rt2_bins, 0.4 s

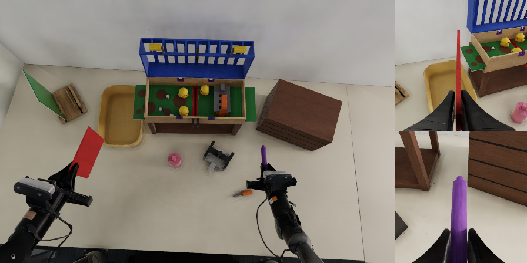R 342 -262 100, 83 13 -54, 12 -99 -5, 15. L 275 290 333, 88 -21 -42, -24 -97 0, 4. Camera 195 -3 1002, 28 -2 -96, 5 -100 3

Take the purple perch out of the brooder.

0 129 121 106 123 136 124 255 128 128 128 128 128 128 255
